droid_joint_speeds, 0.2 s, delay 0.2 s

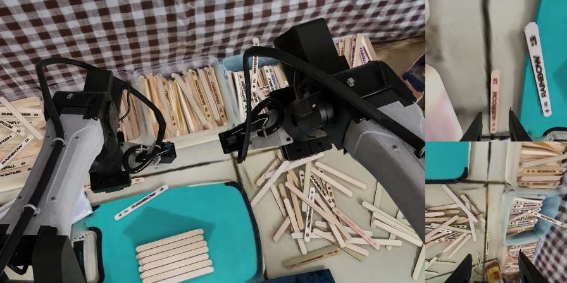R joints 8 103 93 -59 1 -87, 415 -174 179, 36 3 -93, 93 9 36, 50. L joints -15 139 117 -70 0 76, 451 115 30, -1 1 -100, -100 0 1, 27. Camera 147 6 758, 42 -10 -90, -22 -97 1

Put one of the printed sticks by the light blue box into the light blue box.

[0.00, 0.00, 0.00, 0.00, 0.00, 0.00, 0.46, 0.00, 0.03, -0.06, 0.09, 0.00, 0.00, 0.70]
